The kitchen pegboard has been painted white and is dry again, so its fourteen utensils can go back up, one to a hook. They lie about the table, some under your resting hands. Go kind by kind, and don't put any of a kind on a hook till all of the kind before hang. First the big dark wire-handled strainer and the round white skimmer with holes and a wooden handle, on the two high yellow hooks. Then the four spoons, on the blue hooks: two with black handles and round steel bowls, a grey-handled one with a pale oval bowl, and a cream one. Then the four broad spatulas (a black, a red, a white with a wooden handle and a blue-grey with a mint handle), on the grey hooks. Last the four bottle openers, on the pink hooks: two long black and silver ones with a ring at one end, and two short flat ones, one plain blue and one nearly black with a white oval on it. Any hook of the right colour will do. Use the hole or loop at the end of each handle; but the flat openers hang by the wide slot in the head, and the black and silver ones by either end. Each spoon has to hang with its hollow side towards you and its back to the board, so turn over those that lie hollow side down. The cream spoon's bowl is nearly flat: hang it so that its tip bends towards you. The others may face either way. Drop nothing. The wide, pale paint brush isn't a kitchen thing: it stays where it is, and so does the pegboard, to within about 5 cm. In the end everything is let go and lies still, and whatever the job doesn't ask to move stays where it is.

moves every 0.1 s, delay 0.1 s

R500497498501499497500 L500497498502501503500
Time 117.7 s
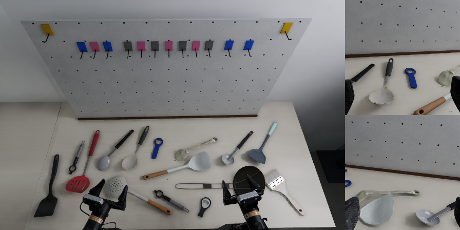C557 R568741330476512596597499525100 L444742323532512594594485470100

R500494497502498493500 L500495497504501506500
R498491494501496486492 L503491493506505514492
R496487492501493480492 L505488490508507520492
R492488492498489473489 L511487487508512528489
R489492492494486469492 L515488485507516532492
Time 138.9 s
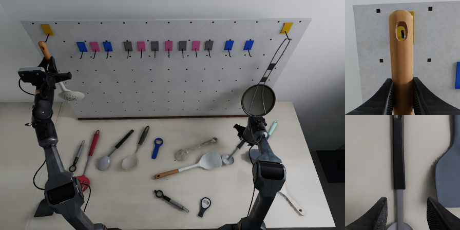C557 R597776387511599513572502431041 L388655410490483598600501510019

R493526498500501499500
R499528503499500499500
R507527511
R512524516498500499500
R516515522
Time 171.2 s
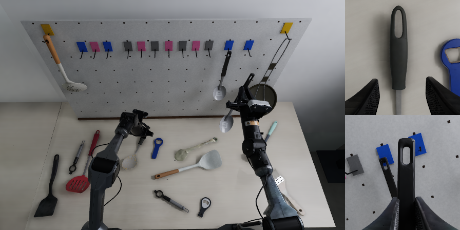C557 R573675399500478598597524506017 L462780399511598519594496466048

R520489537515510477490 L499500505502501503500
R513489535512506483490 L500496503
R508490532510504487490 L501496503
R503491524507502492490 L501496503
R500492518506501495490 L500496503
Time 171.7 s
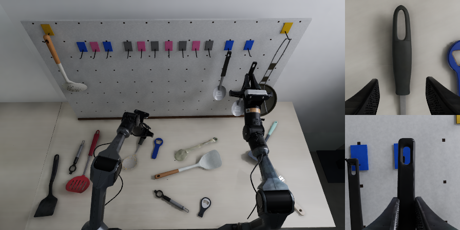C557 R579674414502468595600503499017 L462781400509598518593498464048

R499492510505500496490 L500496503
R499492505504500497490 L500496503
R499492502504500497490 L501496503
R499493500504500498490 L501496502
R500494499503500498490 L501497502
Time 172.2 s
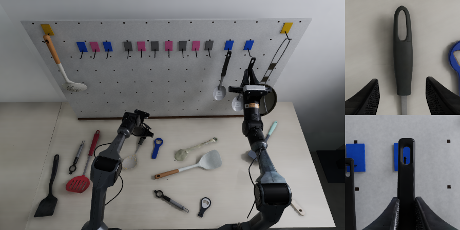C557 R579674417502466594600502499017 L461781400508598519593499464048

R500495499503500498490 L501497501
R500495499503500498490 L500498501
R499495499503500498490
R499495499503500498490
R500496499
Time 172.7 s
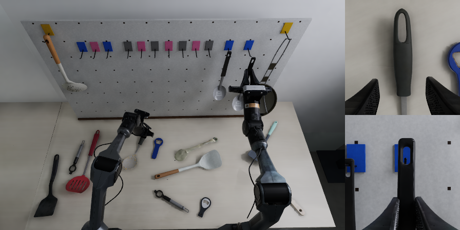C557 R579673417501465594600501499017 L462780401509598520593499464048

R500497499
hold
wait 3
R500502503500500501490 L501506501
R500503506500499502490 L502511503
R500504509500499503490 L503524506
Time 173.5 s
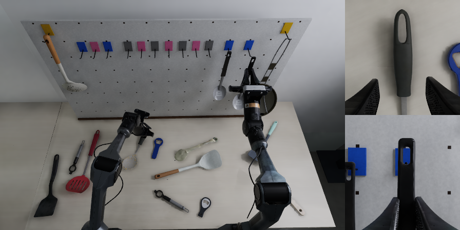C557 R579672418501463593600500499017 L462780401509597521593499464048

R500505511500499503490 L504536508
R500503510 L504540506
R500502509 L503538504
R500501508 L502526503
R500501508 L502518502
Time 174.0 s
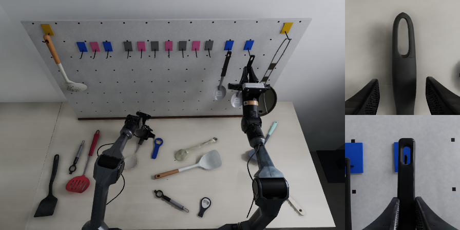C557 R579674422501463593600502500017 L463791404509597521593499464048

R500502509 L501512500
R500502510 L501508500
R500503511 L501508499499499500460
R500504512 L501508498498499500460
R501505513499500499490 L501508498498499500467
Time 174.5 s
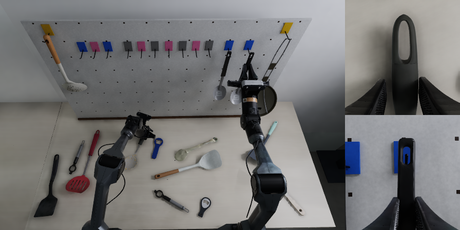C557 R578674426501462592600502500017 L463792405509597522594499465026

R501506515498501497490 L500508498498500500475
R501508511498501498490 L500504497498500500475
R500509507498501498490 L500499497498500500475
R500508503 L499499497
R500505501 L500500497
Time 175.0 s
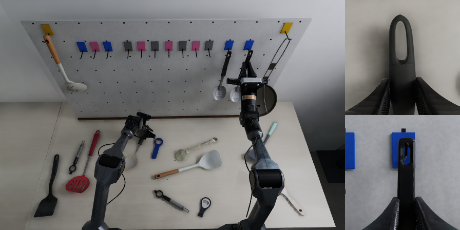C557 R579676429501462593600501499017 L463792405509597521594499465026

R500503500 L500500497
R500502500 L499500497
R500503500 L499499497
R500503500 L499500497
R500502500 L499500498
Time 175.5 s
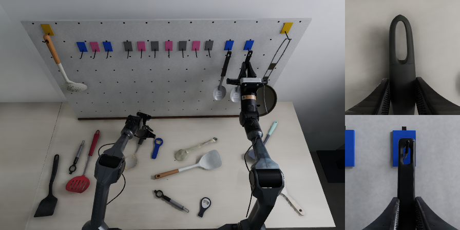C557 R579676429501462593600500499017 L463792405509597521594499465026

R500502500
hold
hold
L500498501
L500498501
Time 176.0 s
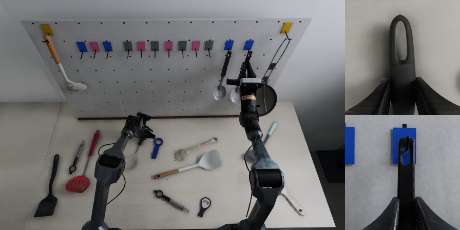C557 R579676430501463593600500499017 L463793404508598520594499465026

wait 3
R500500500500500500520 L500496500
R500500500499500500520 L500492500
R500500500499500500515 L498479498502500499490
L497467497505500498490
R500500496 L493448494509499495490
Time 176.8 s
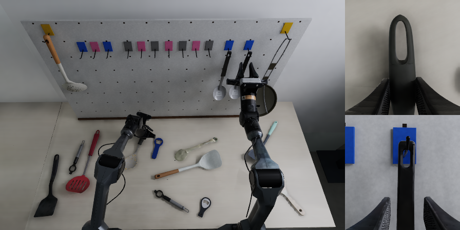C557 R579676430501463593600500499035 L463790404509598520594499465026

R499501493 L489436492512499492490
R499502484 L482425492517497490490
R499503476499499501500 L477420493521496489490
R497506468497498504500 L473418493524495490490
R495508463495496508500 L471418494526494490490
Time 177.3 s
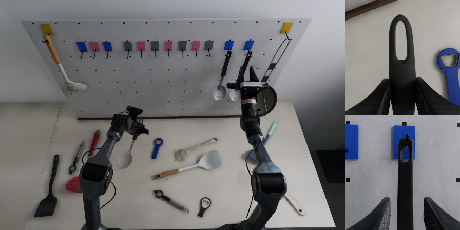C557 R579678424501466594600500499035 L458762399518591538594495467026

R491515464489494513500 L469419494527493491490
R488522467484492518500 L467419495528492492490
R482534473478490522500 L464418497529491494490
R479542477474490525500 L463418498530490495490
R475550480472491525500 L461418499530489496490
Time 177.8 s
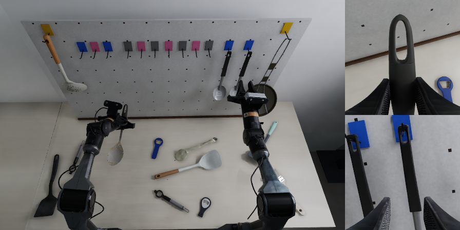C557 R576687409498488599597523505035 L443726395521566572597496476026

R473554480471492525500 L460419500530489496490
R471557481470494523500 L458420503531488497490
R470558481469496522500 L457420505531487498490
R469559481468498520500 L457423510530486499490
R469560481468500519500 L458425515530486499490
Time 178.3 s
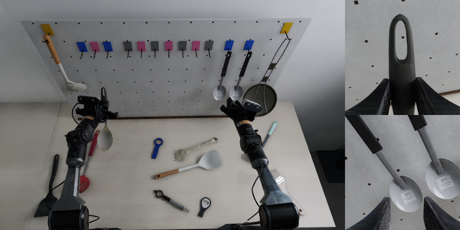C557 R566710402488527595585553495035 L428696396510533594599499490026

R470561482468502516500 L462432522527487499490
R471562484468502514500 L465441528524488500490
R470565486467504512505 L473460532517491500490
R470564487466506510505 L478474533512493500490
R470562488466509509500 L485485527508495500490
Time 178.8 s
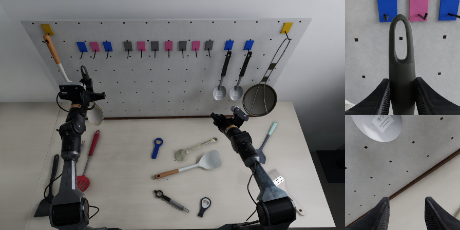C557 R556732395484560578574559469038 L417676405499507600600501501026

R473560488467510506500 L489490521505496500490
R476559489468512503500 L491492512504497500490
R477558489468514501500 L493492507504498500490
R480558491469516499500 L495492503504498501490
R482557491470517497500 L495492501503498500490
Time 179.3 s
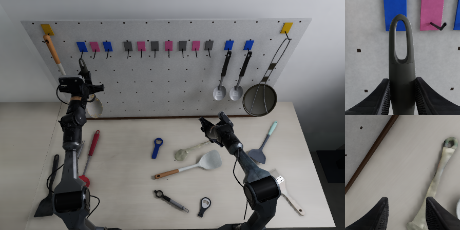C557 R545756390489588546562542434039 L415676412497505600600500503026

R486551493474516495500 L494493501503498500490
R490545493478514494500 L494492500503498501490
R494534495484510495500 L495493500503498501490
R496526496489507496500 L496495500503498500490
R498516497493504497500 L496496500
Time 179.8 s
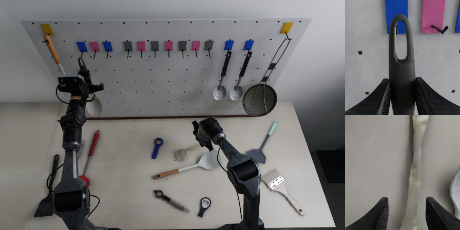C557 R540775388501598518548515414039 L414674412496503600600500504026

R499509497496502497500 L498497500
R500505497497501498500 L499500500
R500504497
R500504497
R500505497
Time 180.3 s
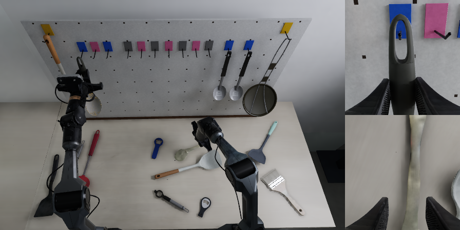C557 R540776388502599516547514413039 L413673412495501600600500505026

R500504498
R500503499
hold
hold
hold
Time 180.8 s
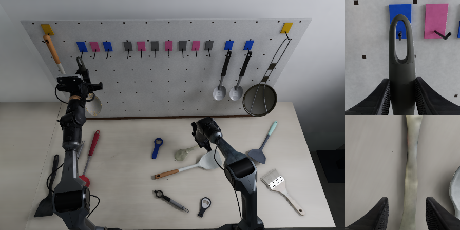C557 R540777387503599514547511413039 L413673412495501600600500505026

hold
L500500503
L499499505500500501490
L499499507
L499498508
L499497508
L499497508
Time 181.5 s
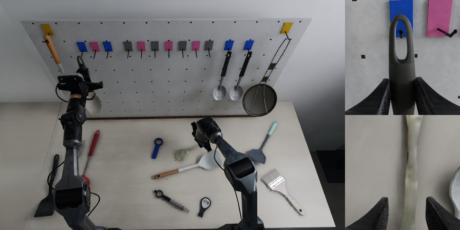C557 R540777387503599514547511413039 L413674415495501600600500505026

L501498509
L502499509
L503500510
L503501511
L502501512
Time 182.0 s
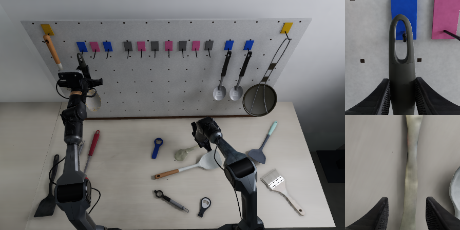C557 R540777387503599514547511413039 L412675420494501600600501506026

L502501513
L502504510
L502507506
L502508503
L502507501
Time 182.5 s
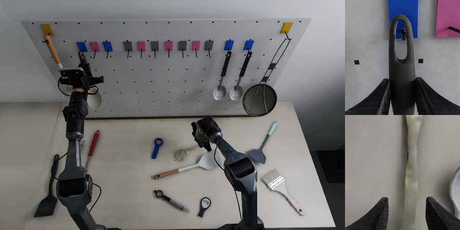C557 R540777387503599514547511413039 L412676423494502600600501506026

L502505500
L501502500
L501502499
L502502499
L502502499
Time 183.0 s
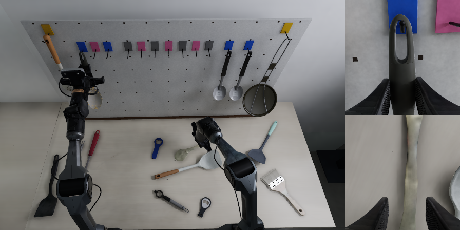C557 R540777387503599514547511413039 L412677423494501600600502506026

L502502499
L501502499
L501502500
L501501500
hold
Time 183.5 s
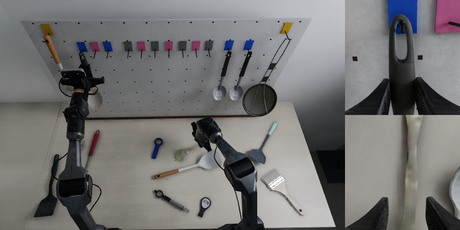C557 R540777387503599514547511413039 L412677423494501600600501506026

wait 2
R499505499502500497500 L501501500500500500520
R499511498503501495500 L501501500500500500520
R499524497504502492500 L501501500500500500516
R499534498505503490500
R501536501505503492500 L501499496
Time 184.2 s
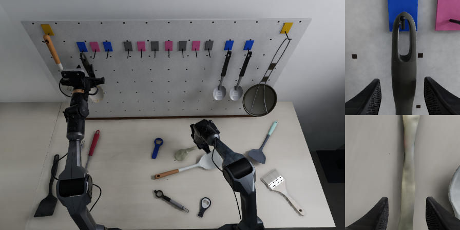C557 R540782386511598517547510412039 L412678423494501600600500506044

R502533503503502495500 L501499493
R502522504 L501498485
R502514503 L501496478
R501507502 L500495474
R501504501 L499493473
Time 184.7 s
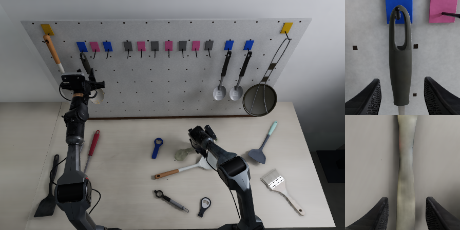C557 R540791387516597520546510412039 L414679417495503600600501505044

R501503500501500501460 L498494478
R502503500501500501460 L497495484
R502502500501500500475 L497496492
R501502500500500500482 L496497497
R501498499500500500482 L496498499
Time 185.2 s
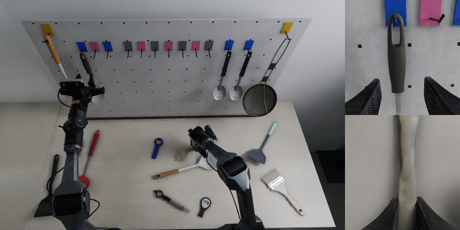C557 R540791387516597520546511412018 L415678411496502600600501504044

R501495499500500500482 L496498499
R501495499 L496498499
R501496499 L496497499
R501496499 L497498500
R501496499 L497499500
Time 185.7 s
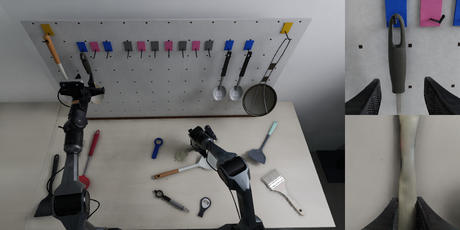C557 R540791387516597520546511412018 L415677411495501600600501505044

R501496499 L498500500
R500496499
R500496499
R500496500
R500496501
R500497500
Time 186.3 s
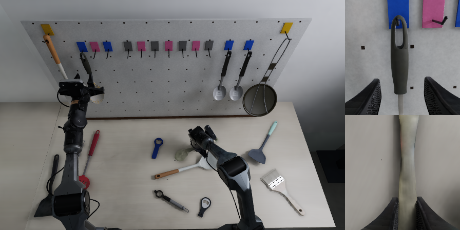C557 R540791387516597521546511412018 L414677411495500600600501505044

hold
hold
hold
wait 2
R500496500 L502500496499501497500
R500492500 L503500492498502494500
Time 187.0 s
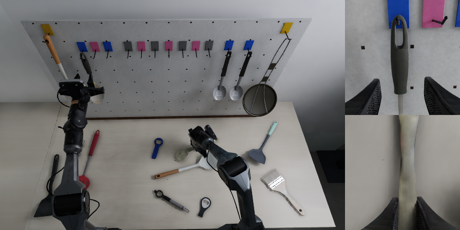C557 R540790387516597521546511412018 L414677410495500600600501505044

R499479498501500504490 L509501483496504487500
R498468496502499507490 L515503476495507481500
R496451491504498514490 L526505466492510474500
R496442484504498518490 L533506459491513468500
R493434478506496523490 L543507454489515464500
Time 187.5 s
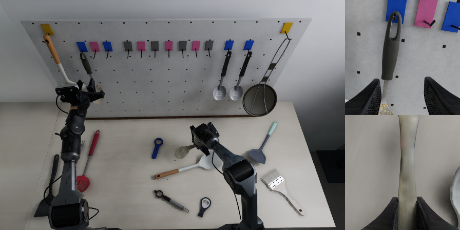C557 R540775384504597524546520413018 L420677400503506600596473498044

R489429475508495527490 L549508451488517463500
R485428472511493528490 L554509451487518464500
R482427471513492528490 L559509452486520466500
R479427472516491527490 L563509454486522468500
R477427472518490526490 L564509455485522469500
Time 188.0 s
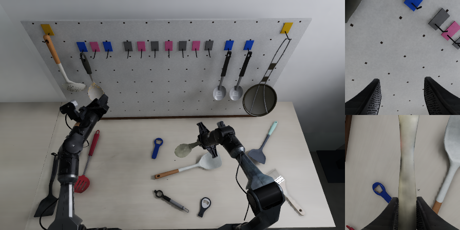C557 R535745371466588534541546421018 L438679380530512595570430487044

R475427473520490525490 L564509457484523471500
R475428473521490524490 L563509459483523472500
R474429474521490524490 L561508462482524474500
R473430474521489524490 L560508464480524476500
R471431475521489524490 L558507467479524477500
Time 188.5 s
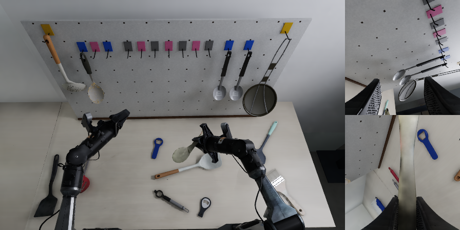C557 R525719360437564544533574441018 L460682367557513581536408489044

R470432476520489524490 L556507470478524478500
R467437479518489524490 L553507476477523479500
R464441480516488525490 L552509482476523481500
R465451486513489522490 L546509488478520485500
R468460490510491519490 L541506490482518487500
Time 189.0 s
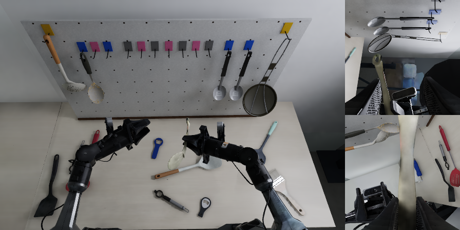C557 R510692348412524540511594468018 L482685358582511556504401513044

R475472497506494514490 L532503493487514491500
R479483503503496510490 L525502495491512494500
R487491507501499506490 L516501497495508497500
R493495508500501503490 L511501497498506499500
R496496508 L508500496499504500500
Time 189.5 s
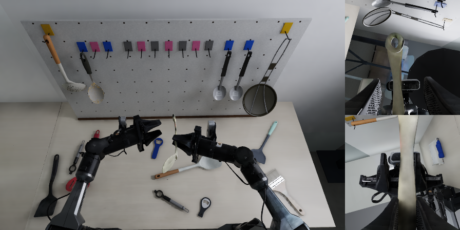C557 R503686346407511534502596473018 L490686358588510546498403524044

R497496508 L507500496499504500500
R497497508 L506501497499504500500
R497498508 L506501497499503500500
R498499507 L505501497
R499499504 L503501498
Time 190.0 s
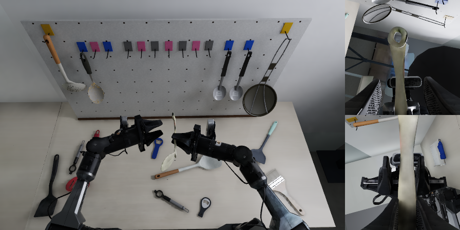C557 R502685347407511535501596474018 L491686357589510544498403525044

R500499502
hold
hold
hold
hold
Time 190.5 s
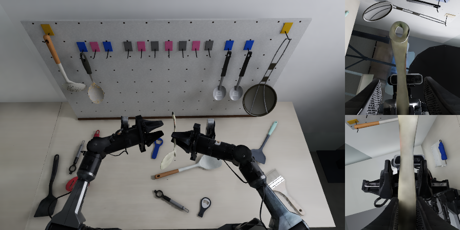C557 R502685348407510535500596473018 L492686357590510543499403525044

L504501502499500499500
L508501503498500498500
L517502506496500497500
L524502509495499496500
L526502513496498497500
L525501514497498497500
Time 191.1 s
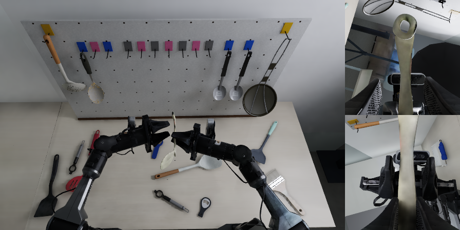C557 R502685348407510535500596473018 L500688358591509539497405530044

L519500513499498498500
L513499510
L506499507500497499460
L501498505500497500460
L499498504500498500471
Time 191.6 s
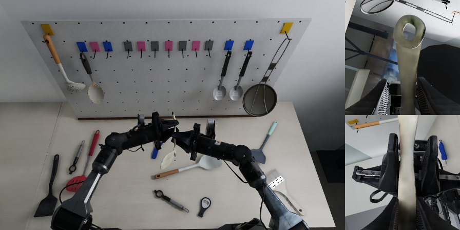C557 R502685348407510535500596473018 L505688361591509540496405531023

L499500503500498500486
L499501502500499500486
L499501502500499500486
L499501502
L499501502
L499501502
L499501502
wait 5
R500500499501500500524
R500500499501500500524
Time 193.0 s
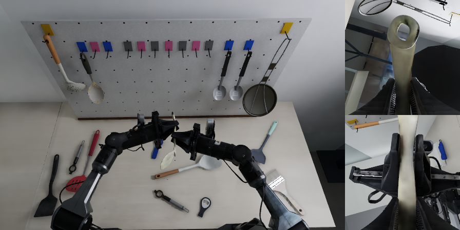C557 R502685348407510535501596473022 L505688361591508541495405530015

R500500500500500500518
L500499498
L501497497
L501498497
L500498498
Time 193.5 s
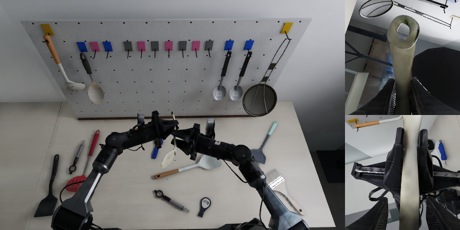C557 R502685348407510535501597474040 L505689362590509542495405531015

L500498498
L500498498
R503500498 L497498497
R507499497 L493498497501499500490
R515500494502500499500 L487497495504497503490
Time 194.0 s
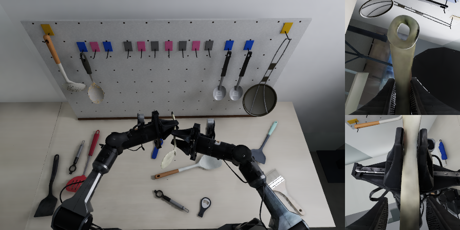C557 R502684348407510536500596474040 L505689362590509542495405531015

R521502492503500498500 L481495493507495505490
R525508489508499492500 L474494494513491509490
R526511488514498487500 L469495496516488512490
R522521490521497479500 L466496502520485515490
R517529492525496473500 L465496506522483517490
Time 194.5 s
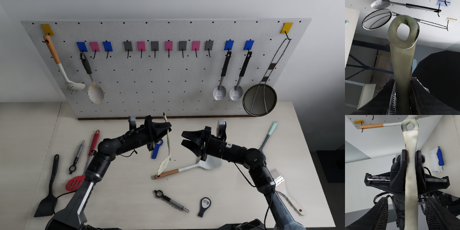C557 R513684345408513538508599487040 L496687359584512552504401516015

R510540496527492469500 L464495510523482519490
R505547500527490466500 L463494512523481519490
R501554503525486465500 L462493515523481519490
R498560506522484465500 L461493517523481519490
R493565507518480465500 L460492519522481520490
